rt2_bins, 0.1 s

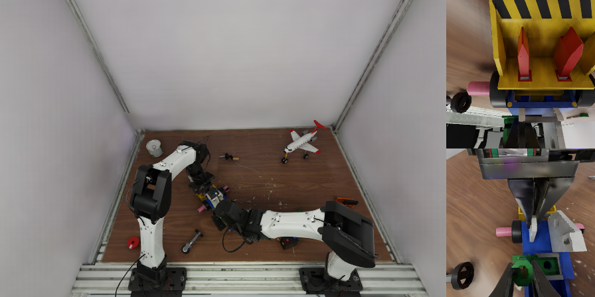R 227 97 91, 57 50 -65, 65 -76 -2, 22. L 291 131 74, -37 -32 -88, 66 -75 0, 6. Camera -110 37 879, 64 3 -77, 1 -100 -4

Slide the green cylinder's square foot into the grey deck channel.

0 129 127 128 128 128 128 202 129 128 127 129 127 128 255
